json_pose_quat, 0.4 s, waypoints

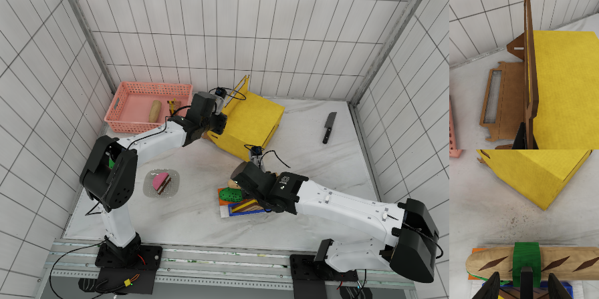R 222 -74 153, 64 13 -75, 18 -98 -1, 45. L 460 40 175, 73 -38 -57, -46 -89 0, 2. Camera -145 0 856, 56 3 -83, 5 -100 1
{"right": {"position": [0.222, -0.074, 0.153], "rotation": [0.037, -0.933, -0.083, -0.349], "gripper": 0.045}, "left": {"position": [0.460, 0.040, 0.175], "rotation": [0.109, 0.860, -0.210, 0.452], "gripper": 0.002}}

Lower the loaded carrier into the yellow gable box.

{"right": {"position": [0.222, -0.074, 0.151], "rotation": [0.035, -0.933, -0.086, -0.349], "gripper": 0.041}, "left": {"position": [0.460, 0.040, 0.176], "rotation": [0.109, 0.859, -0.215, 0.452], "gripper": 0.000}}
